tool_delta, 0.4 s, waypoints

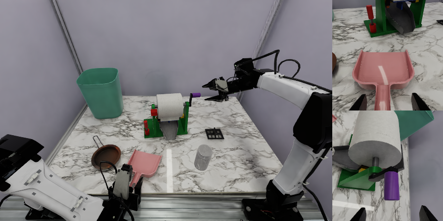R 200 375 588, -83 48 28, -10 -62 78, 60. L -113 549 251, 23 34 91, 97 -2 -24, 50. Camera 636, 1 64 77, 100 -1 0

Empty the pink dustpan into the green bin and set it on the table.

R500500500500500500501 L518491487501499503501
